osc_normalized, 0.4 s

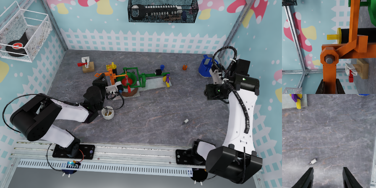R 238 -336 230, 48 8 -87, 15 -99 0, 43. L 351 189 176, 100 3 -3, -3 2 -100, 15. Camera -198 -32 845, 56 2 -83, 5 -100 1

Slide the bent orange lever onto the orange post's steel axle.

[0.000, 0.000, 0.000, 0.000, 0.000, 0.000, 0.05, 0.033, 0.008, 0.000, 0.000, 0.000, 0.000, 1.00]
